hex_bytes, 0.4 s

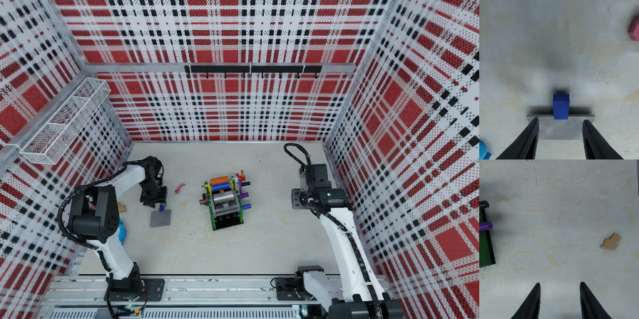R 225 676 382, 0 86 50, 100 0 1, 40. L -357 839 443, 1 100 -6, 99 -1 13, 44. Camera 879, 0 76 65, 100 0 0

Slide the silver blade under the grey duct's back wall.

8008008008008008009077FC7FE89B80080080086F
